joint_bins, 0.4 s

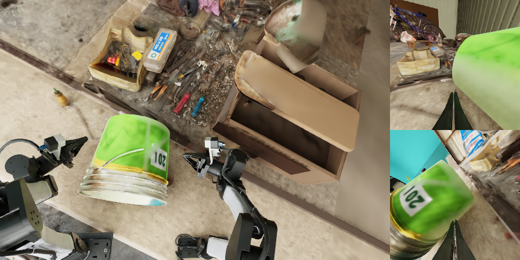R joints -13 93 33 22 -78 4, 322 -123 129, 37 92 -12, 67 -35 -65, 0. L joints 30 110 29 79 79 -2, 359 236 127, 66 -75 -1, -75 -66 6, 0. Camera 144 20 908, 33 -21 -92, 1 -98 22

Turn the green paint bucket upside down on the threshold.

149 131 131 142 141 142 0 115 120 113 132 112 133 0
